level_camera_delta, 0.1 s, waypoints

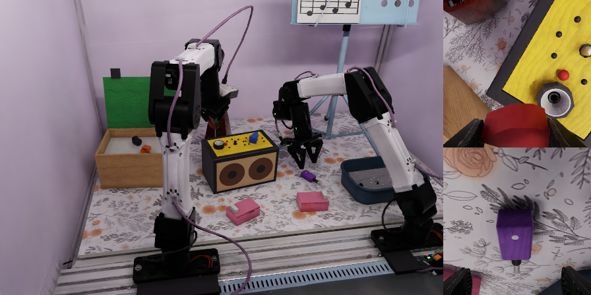R 284 630 945, 21 94 -28, 81 0 59, 53. L -26 476 940, 6 95 30, 76 15 -63, 37. Camera 688, 0 52 85, 100 -1 0

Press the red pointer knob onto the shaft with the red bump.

R500501499500499501501 L526500503499545512493
